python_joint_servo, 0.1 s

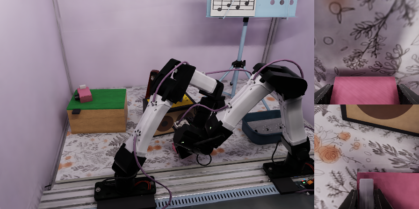R joints 86 111 57 -4 48 45, 159 88 47, 77 28 -58, 40 -91 9, 12. L joints -57 130 98 -77 -3 9, 199 19 24, -14 31 -94, -91 -41 0, 52. Camera -568 289 688, 84 -13 -52, -15 -99 1
right.servo_j([1.497, 1.943, 0.994, -0.073, 0.837, 0.781])
right.gripper.move(0.012)
left.servo_j([-0.988, 2.267, 1.706, -1.348, -0.059, 0.150])
left.gripper.move(0.052)

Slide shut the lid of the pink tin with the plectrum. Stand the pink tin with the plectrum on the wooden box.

right.servo_j([1.481, 1.921, 0.967, -0.093, 0.835, 0.755])
right.gripper.move(0.006)
left.servo_j([-0.987, 2.267, 1.706, -1.349, -0.059, 0.151])
left.gripper.move(0.046)
